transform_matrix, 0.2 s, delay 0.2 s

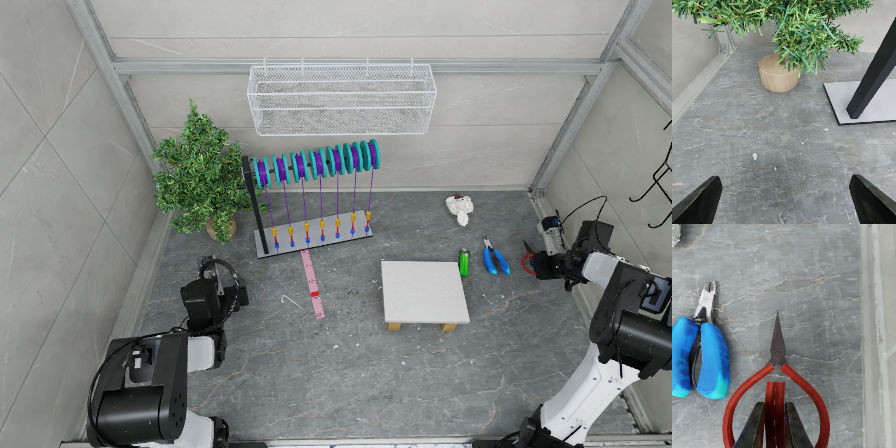R 437 -459 54, 61 6 -79, 10 -100 0, 14. L 370 348 85, 89 15 -43, 16 -99 -1, 94. Camera -120 71 895, 64 -1 -77, -1 -100 0
right matrix: 0.790 0.095 0.605 0.437 0.075 -0.995 0.059 -0.459 0.608 -0.002 -0.794 0.054; gripper: 0.014
left matrix: 0.425 0.160 0.891 0.370 0.060 -0.987 0.149 0.348 0.903 -0.010 -0.429 0.085; gripper: 0.094

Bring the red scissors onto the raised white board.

right matrix: 0.753 0.324 0.573 0.466 0.254 -0.946 0.202 -0.407 0.607 -0.007 -0.794 0.083; gripper: 0.000
